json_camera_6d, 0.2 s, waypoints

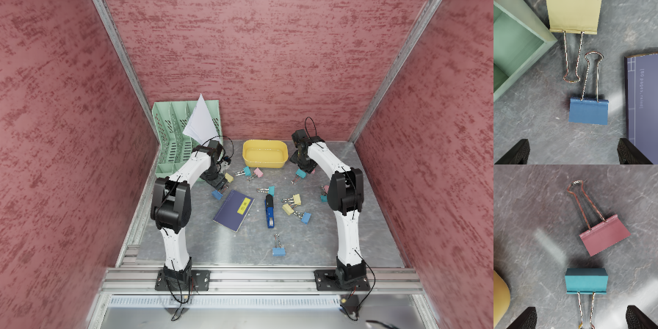R 283 10 1019, 18 37 91, 74 56 -37, 74. L -152 91 939, -1 53 85, 80 51 -31, 74. Camera 886, 1 -61 -79
{"right": {"position": [0.283, 0.010, 1.019], "rotation": [0.646, -0.745, 0.168, 0.741, 0.558, -0.373], "gripper": 0.074}, "left": {"position": [-0.152, 0.091, 0.939], "rotation": [0.600, -0.676, 0.428, 0.800, 0.513, -0.310], "gripper": 0.074}}

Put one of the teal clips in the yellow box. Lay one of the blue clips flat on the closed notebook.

{"right": {"position": [0.289, 0.020, 1.029], "rotation": [0.641, -0.751, 0.162, 0.737, 0.542, -0.404], "gripper": 0.073}, "left": {"position": [-0.150, 0.112, 0.937], "rotation": [0.635, -0.608, 0.477, 0.772, 0.512, -0.375], "gripper": 0.073}}
